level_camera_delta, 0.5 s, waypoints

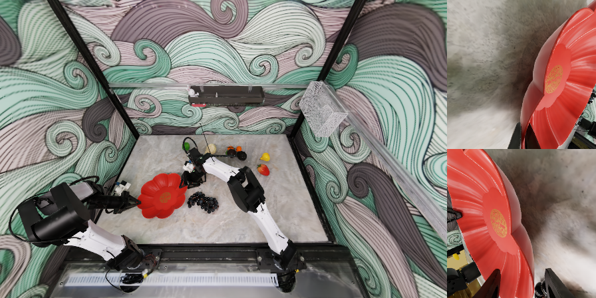R -205 744 367, -64 73 -26, 68 69 27, 48. L -428 755 284, 62 74 25, 69 -67 27, 5. Camera 799, 0 76 65, 100 0 0

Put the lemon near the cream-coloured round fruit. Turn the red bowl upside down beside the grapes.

R499512502502502498499 L501500500500500500495
